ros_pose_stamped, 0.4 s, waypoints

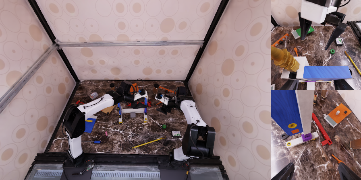R 340 -230 170, 37 63 -68, 91 -38 15, 78. L 332 -117 209, 4 -87 -49, -100 -2 -4, 62. Camera -121 -72 885, 64 2 -77, 2 -100 -1
right_pose: {position: {x: 0.3401, y: -0.2305, z: 0.1702}, orientation: {x: -0.744, y: -0.535, z: -0.366, w: 0.160}}
right_gripper: {position: 0.0777}
left_pose: {position: {x: 0.3323, y: -0.1170, z: 0.2085}, orientation: {x: 0.609, y: -0.610, z: 0.373, w: 0.343}}
left_gripper: {position: 0.0618}

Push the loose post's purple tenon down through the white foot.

right_pose: {position: {x: 0.3402, y: -0.2304, z: 0.1703}, orientation: {x: -0.744, y: -0.535, z: -0.367, w: 0.160}}
left_pose: {position: {x: 0.3321, y: -0.1151, z: 0.1845}, orientation: {x: 0.618, y: -0.608, z: 0.364, w: 0.341}}
left_gripper: {position: 0.0211}
